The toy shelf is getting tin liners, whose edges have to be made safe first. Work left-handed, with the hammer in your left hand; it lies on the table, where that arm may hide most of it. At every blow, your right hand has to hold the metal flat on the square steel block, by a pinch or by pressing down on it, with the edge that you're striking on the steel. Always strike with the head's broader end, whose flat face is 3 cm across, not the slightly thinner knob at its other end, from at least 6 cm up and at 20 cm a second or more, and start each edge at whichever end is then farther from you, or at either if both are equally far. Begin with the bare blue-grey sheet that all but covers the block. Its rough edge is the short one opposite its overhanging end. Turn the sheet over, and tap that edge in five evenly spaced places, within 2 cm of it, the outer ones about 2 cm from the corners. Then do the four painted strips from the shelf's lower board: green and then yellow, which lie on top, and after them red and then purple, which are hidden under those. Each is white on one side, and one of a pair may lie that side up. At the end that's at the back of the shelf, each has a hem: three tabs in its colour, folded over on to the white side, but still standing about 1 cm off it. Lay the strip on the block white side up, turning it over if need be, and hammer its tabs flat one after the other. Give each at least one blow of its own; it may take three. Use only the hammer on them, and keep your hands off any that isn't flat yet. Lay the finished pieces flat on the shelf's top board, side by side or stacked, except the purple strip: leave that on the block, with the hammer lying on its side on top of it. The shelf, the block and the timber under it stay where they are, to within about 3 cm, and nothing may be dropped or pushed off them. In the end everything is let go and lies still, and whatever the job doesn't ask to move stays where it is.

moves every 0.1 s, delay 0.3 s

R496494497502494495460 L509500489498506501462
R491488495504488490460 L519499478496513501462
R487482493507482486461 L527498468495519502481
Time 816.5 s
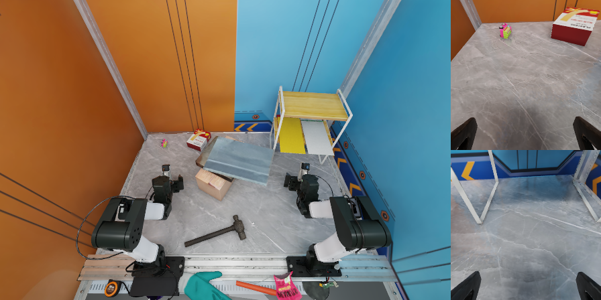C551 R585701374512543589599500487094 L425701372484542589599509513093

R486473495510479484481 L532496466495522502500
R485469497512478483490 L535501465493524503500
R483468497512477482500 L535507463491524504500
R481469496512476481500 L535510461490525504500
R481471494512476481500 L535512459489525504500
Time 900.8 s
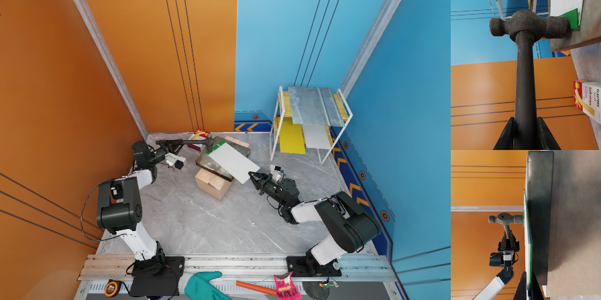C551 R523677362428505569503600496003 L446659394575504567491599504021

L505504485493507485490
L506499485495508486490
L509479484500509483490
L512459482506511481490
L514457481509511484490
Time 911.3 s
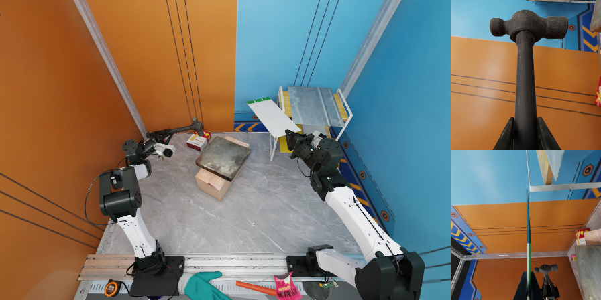C551 R558627378463503593496600495003 L434650403571486569517599503021

R538460510518514498499
R538462512517514497499
R538464514517514497499
R539464514517514496499
R540463514517514495499
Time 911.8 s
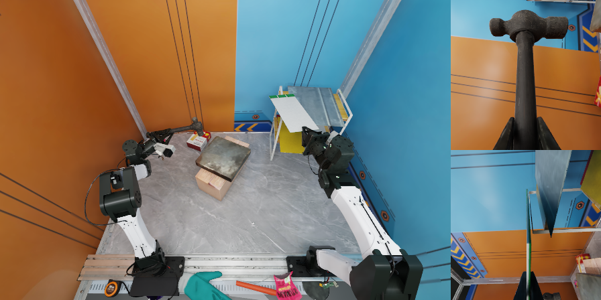C551 R575626382482503598496600496003 L434650403571486569517599503021

R539460513518514495499
R539462513517513494499
R538465513517512494499
R533474514515508494499
R526480513514504494499
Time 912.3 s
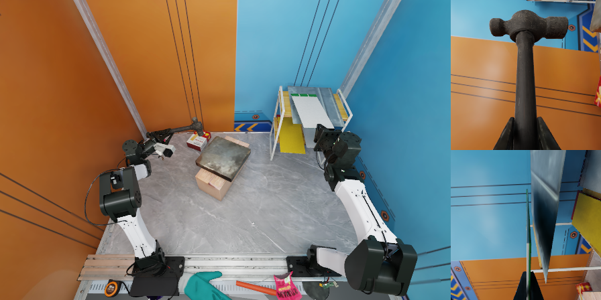C551 R592628387502506600496600494003 L434650403571486569517599503021

R514475510515500494499
R509482510513498494499
R506487510511497495499
R506492510510496495499
R503491509510496495499
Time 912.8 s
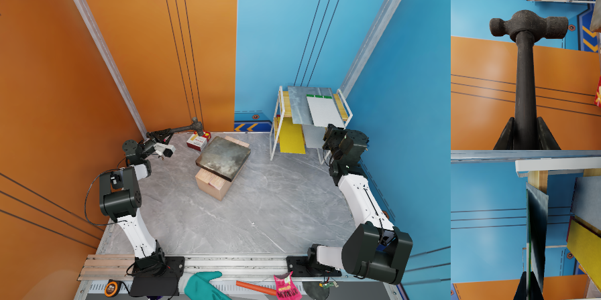C551 R605631390513508599496600493003 L434650403571486569517599503021

R503494507509497496499
R503496506508497496499
R504498506507497496499
R504499506507498496499
R505501505506498496499
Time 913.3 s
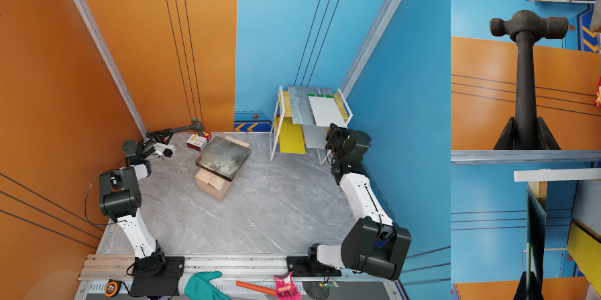C551 R608632391511506599497600494003 L434650403571486569517599503021

R505503505506499497499
R506505505505499497499
R505505505505499497499
R504504505505499497499
R503504505505499497499
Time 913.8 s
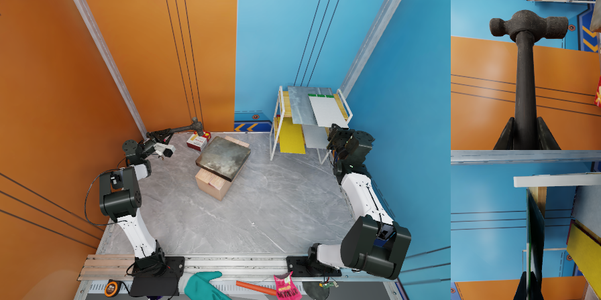C551 R609632391510506599497600494003 L434650403571486569517599503021

R503504505505500497499
R502504505505500497499
R502504505505500497499
R502502505505500497499
R501500504504500498499
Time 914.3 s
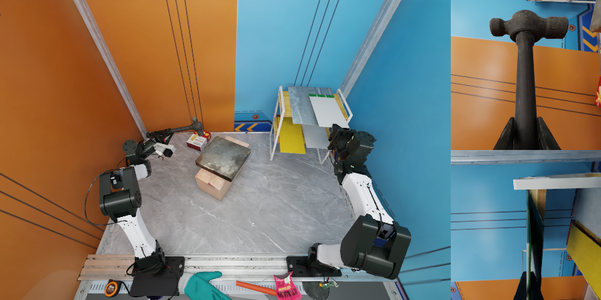C551 R610632391509506599497600495003 L434650403571486569517599503021

R500498502503500499499
R500497500
R500496500
R500496500
R500496500
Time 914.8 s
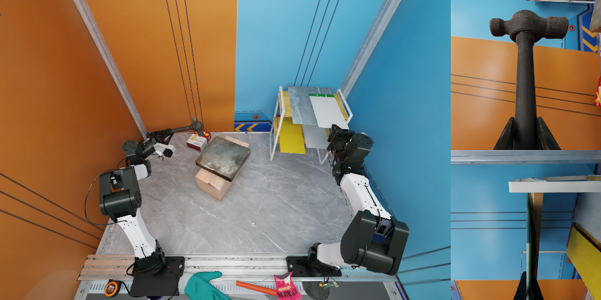C551 R611634393510503599499600497003 L434651403571486569517599503021

R500496500
R500497500
R499497500
R499497500
R499497500501500499540
R500497500501500499540
R500502500499500500540
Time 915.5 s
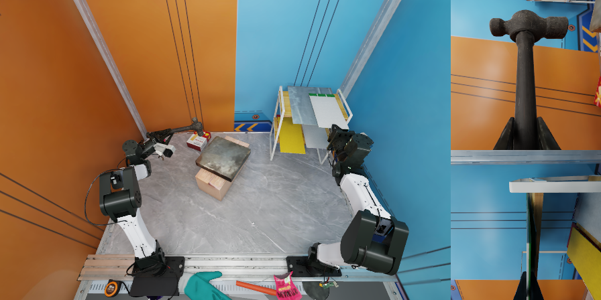C551 R611634393510502600499600498003 L434651403571486569517599503021

R500515502494500502540
R500517502492500502533
R501526504489500503515
R501532505487500504500
R501532505488500504500
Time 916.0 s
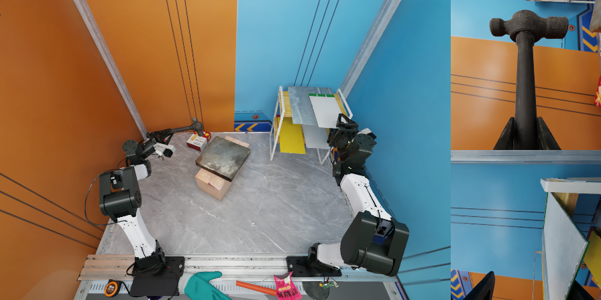C551 R610626392509490599503599510072 L434651403571486569517599503021

R501532505488500504500
R500533491488500504500
R498534477488500504500
R496536465488500504500
R492528459491499503500
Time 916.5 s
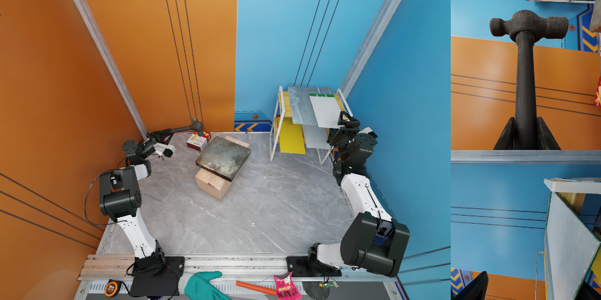C551 R610625391510490599503599510079 L434651403571486569517599503021

R481503466502498499460
R471490474509497497460
R466494487510497497473
R465498496511498497494
R468494499513500497500
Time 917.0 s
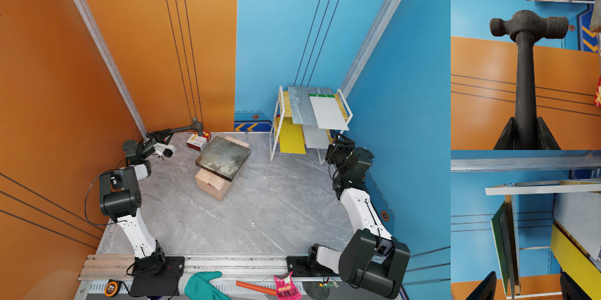C551 R610644380512510599496599490052 L434651403571486569517599503021

R471490500515501497500
R473489502515502497500
R475490502515503498500
R475490502516503499500
R476490502516503499500
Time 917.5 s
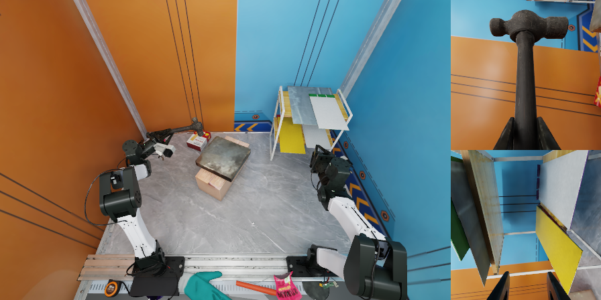C551 R595657379508514599498599486036 L434651403571486569517599503021

R478491504516503500500
R480491505517503500500
R489481503517502501500
R493480503517502501500
R495477504517502502500
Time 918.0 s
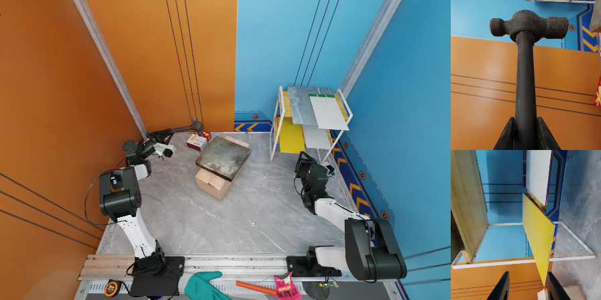C551 R583670381508514599501599485036 L434651403571486569517599503021

R493482505516501502500
R493481503514500502500
R496477503515500502500
R497474503515500502500
R497478503514499502500
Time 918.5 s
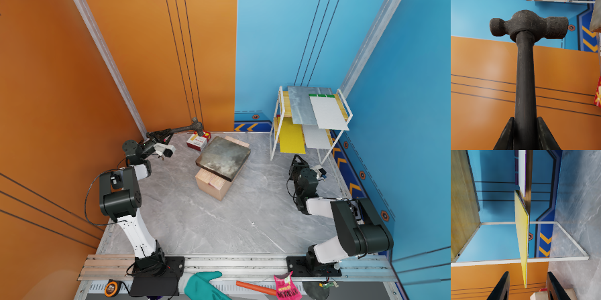C551 R580678383511513599502599487036 L434651403571486569517599503021

R496479502513499502500
R496478502513499502500
R496477502513499502500
R496478502513499502500
R496478502512499502500
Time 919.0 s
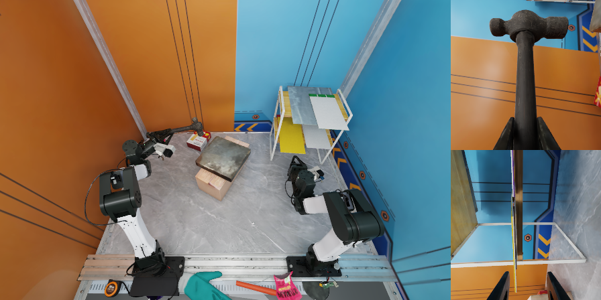C551 R580681384511511599501599489036 L434651403571486569517599503021

R495475501512499502500
R496472500512499502500
R496471500512498502500
R496473500511498502500
R496474500511498502500
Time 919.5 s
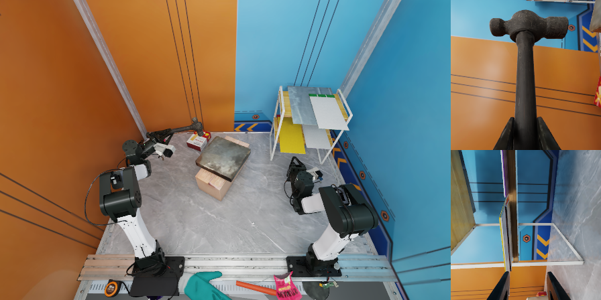C551 R580683385512510599501600490036 L434651403571486569517599503021

R496476500510498501500
R496480500508498501500
R497485499506499501500
R498490499503499501500
R499493499
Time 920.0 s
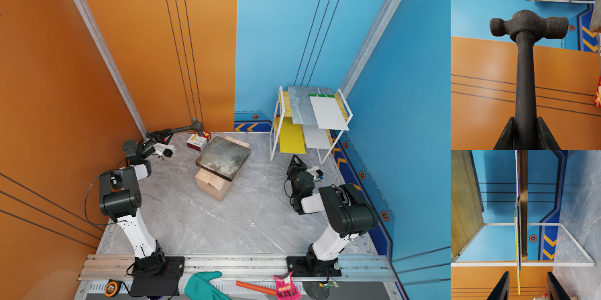C551 R580680385512504599501600496036 L434651403571486569517599503021

R499496500
hold
R499503501
R500503501
R500503501
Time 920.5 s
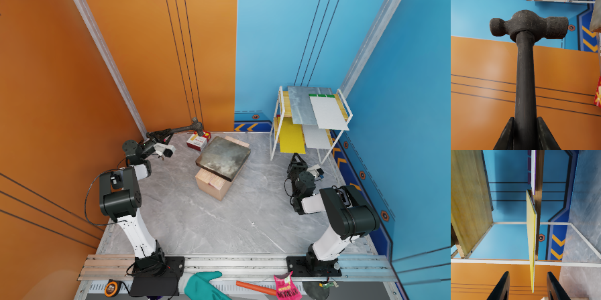C551 R579676385511499599500600501036 L434651403571486569517599503021

R500503501
R500503501
R500502500
hold
hold
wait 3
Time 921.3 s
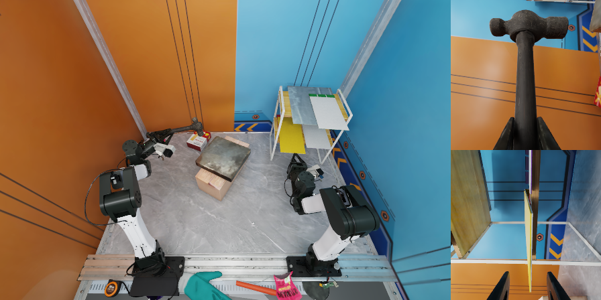C551 R579677385511501599500600500036 L434651403571486569517599503021

hold
R501500510502500500500
R501501520503500499500
R502502529504500499500
R502503531504499499500
R503501521504499499500
R504498515504500499500
R503497512503500499500
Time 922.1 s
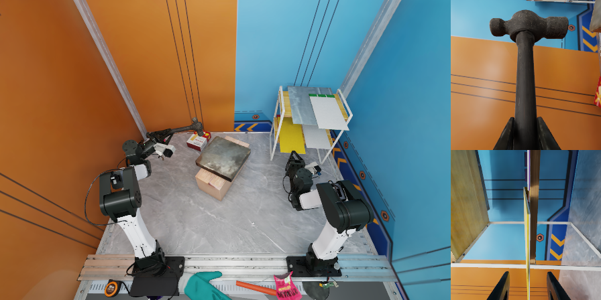C551 R578678390510500600499600500036 L434651403571486569517599503021

R503498510503500499465
R503500507502500499465
R504503504501501499486
R503504503
R503504503
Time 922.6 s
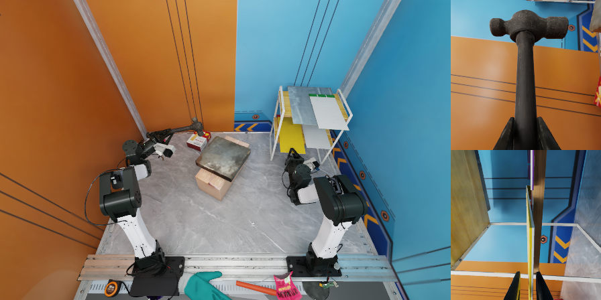C551 R578677395509497600499600503008 L434651403571486569517599503021

R504504503
R504496503504501499499
R505488502507501499499
R507482501510501499499
R509476500512501499499
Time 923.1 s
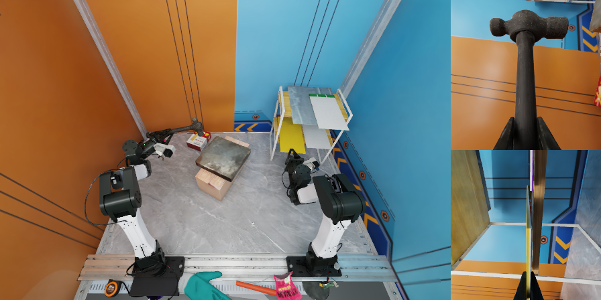C551 R578677396509496600500600504002 L434651403571486569517599503021

R508476499512501499499
R505476499511501499499
R503476499510500499499
R501476498510500499499
R501476498509500499499
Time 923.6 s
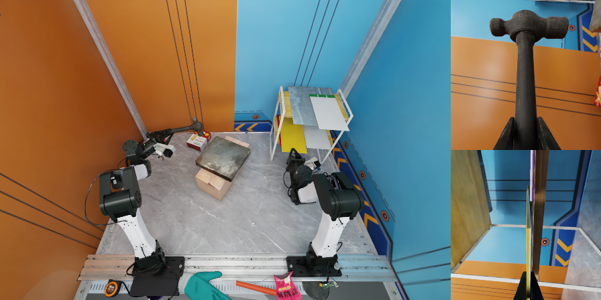C551 R581677396509493599500600507003 L434651403571486569517599503021

R501476498509501499499
R501476498509501500499
R501477498509500500499
R501477498509500500499
R500478498509500501499
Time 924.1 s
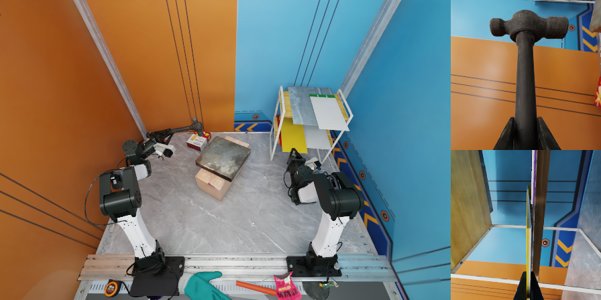C551 R581677396509492599501600507003 L434651403571486569517599503021

R500478498509500501499
R499479498509500501499
R499480497508500501499
R499481497508500501499
R499481497508500501499
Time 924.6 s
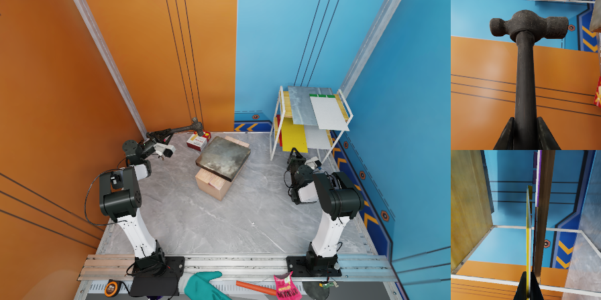C551 R581676397509492599502600508003 L434651403571486569517599503021

R500481497508500501499
R500482497508500501499
R500482497508500501499
R500483497508500501499
R500483497507500501499
R500483497507500501499
R500484497507500501499
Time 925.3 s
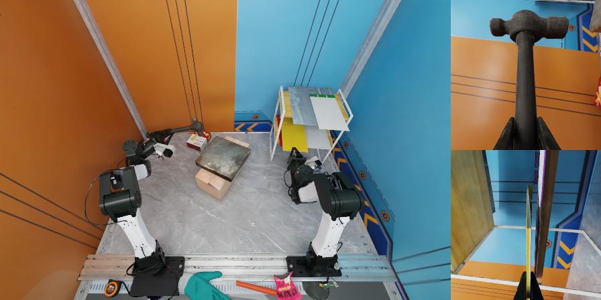C551 R581676397509491599502600509003 L434651403571486569517599503021

R501486497507500501499
R501489498506500501499
R500489498506500501499
R500489498506500500499
R500489498506500500499
R500488498506500500499
R500488498506500500499
R500488498506500500499
R500488498506500500499
R500488498506500500499
R500488498506500500499
R500485484503500501499
R500481471499499501499
R500479458496499501499
R500481455492499501499
R499496458485499501499
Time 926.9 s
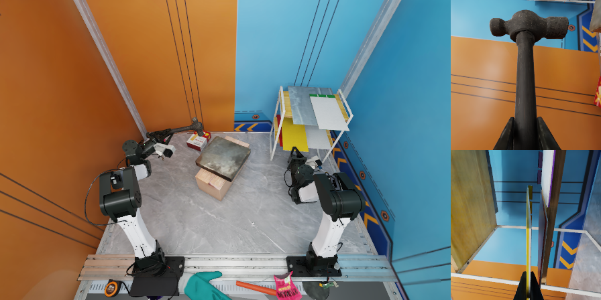C551 R581674395509490599501599510003 L434651403571486569517599503021

R499518461477498501499
R499533464471498500499
R499540465468497500499
R500541465467497499499
R500542464467496499499
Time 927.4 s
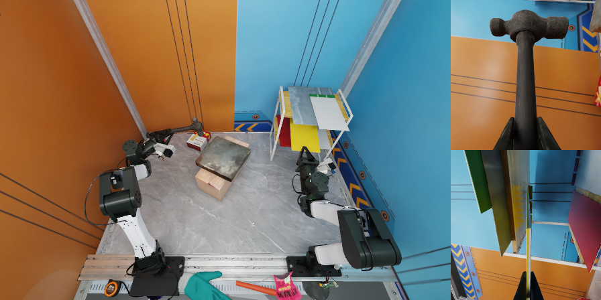C551 R582652377509480598499598520003 L434651403571486569517599503021

R500542464466494499499
R500541465466494499499
R498536466467493499499
R493529464469491500499
R485524465470488499499
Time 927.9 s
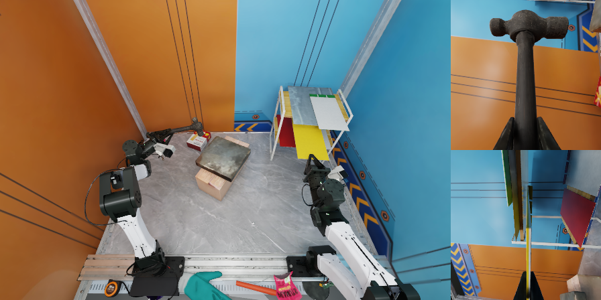C551 R583646361506494600499600507003 L434651403571486569517599503021

R479522465471485499499
R469523471475481498499
R462524474479478498499
R456530484484477497499
R451530490490475497499
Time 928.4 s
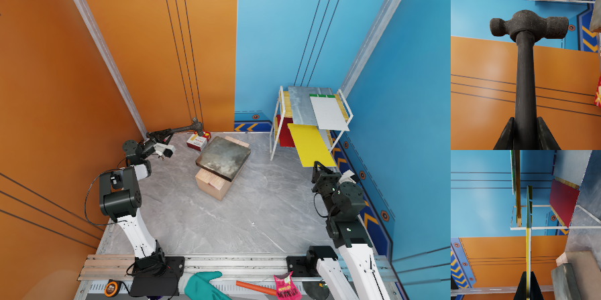C551 R581639349496508600501600492003 L434651403571486569517599503021

R453526498497477494499
R457526505502479490499
R462526511505482486499
R466523513507484483499
R468519513510485482499
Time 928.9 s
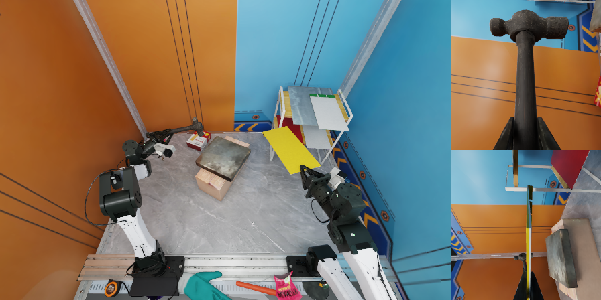C551 R565640345469511595507599491003 L434651403571486569517599503021

R468515512513485481499
R468514511514485481499
R467514511514484481499
R467515510514484481499
R467513509514484481499
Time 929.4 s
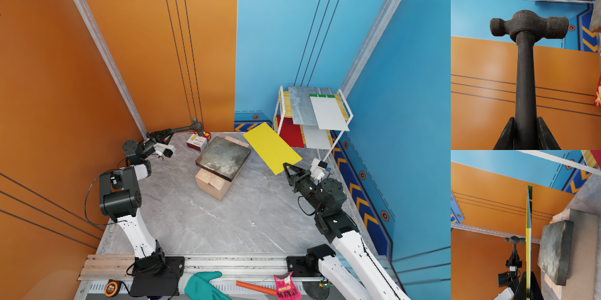C551 R552645352453506588526596507003 L434651403571486569517599503021

R467514508514484481499
R468514507513484481499
R477511503524488468499
R486505499536492456499
R492499496547495447499
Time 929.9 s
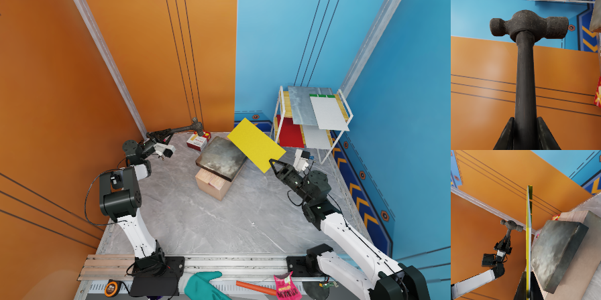C551 R540648358439502579542586530003 L434651403571486569517599503021

R495499497552497442499
R496503498553499439499
R496506498553500437499
R497508499552500436499
R497510499552501436499
